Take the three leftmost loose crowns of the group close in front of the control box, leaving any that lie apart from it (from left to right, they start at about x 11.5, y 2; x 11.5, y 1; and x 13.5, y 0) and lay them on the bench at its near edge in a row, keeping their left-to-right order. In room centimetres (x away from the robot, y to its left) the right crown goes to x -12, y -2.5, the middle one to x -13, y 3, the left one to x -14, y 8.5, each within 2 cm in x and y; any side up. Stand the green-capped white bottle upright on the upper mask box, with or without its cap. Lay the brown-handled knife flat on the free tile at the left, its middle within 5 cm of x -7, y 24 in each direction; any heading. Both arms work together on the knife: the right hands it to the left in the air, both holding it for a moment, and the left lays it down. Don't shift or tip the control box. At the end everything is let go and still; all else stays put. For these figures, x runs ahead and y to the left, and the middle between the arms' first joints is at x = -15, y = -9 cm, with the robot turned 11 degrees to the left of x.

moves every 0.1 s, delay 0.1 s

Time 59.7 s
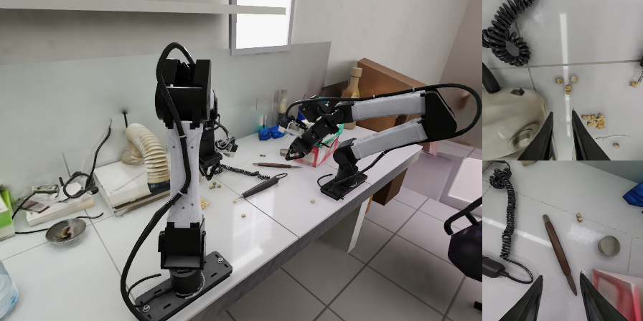C529 R547617469447578534548494588049 L476620439494600507558509419024

hold
hold
hold
L504507501498499500500
L508514501497499500500
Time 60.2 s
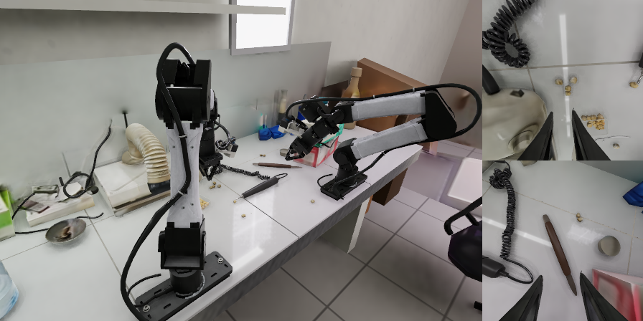C529 R547617469447578534548494588049 L476621440495600507557509419024

L510517500496499500500
L507516498496498500500
L503513499497498501500
L500511500498498501500
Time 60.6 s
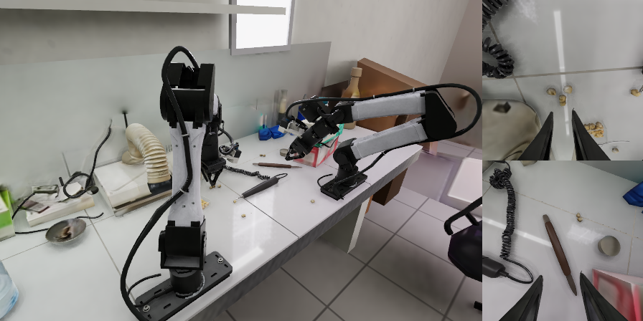C529 R547617469447578534548494588049 L479626439495600501557504418024

L500508501
L500507502499498501500
L499508502
L499509501
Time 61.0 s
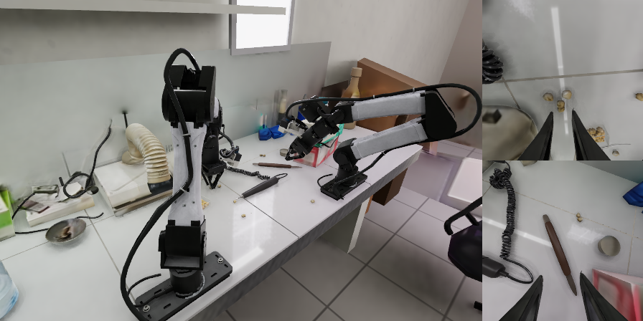C529 R547617469447578534548494588049 L479629439495600499557502418024

L499508501499498501500
L499506499
L499504499
hold
